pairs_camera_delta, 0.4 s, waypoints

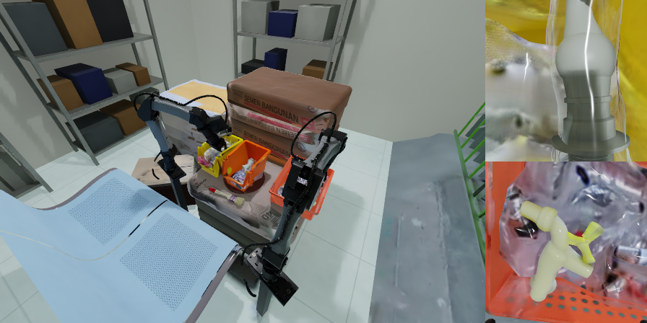R 298 86 895, -13 67 73, 35 -66 66, 81. L -112 -60 1147, 40 58 70, 65 36 -67, 47. Camera 841, 0 -75 -66

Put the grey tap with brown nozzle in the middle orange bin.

R: position x=+0 y=+0 z=+0 grip=+1 | L: position x=+6 y=-7 z=+5 rotation rx=+0.8 ry=-0.7 rz=+0.2 grip=-1
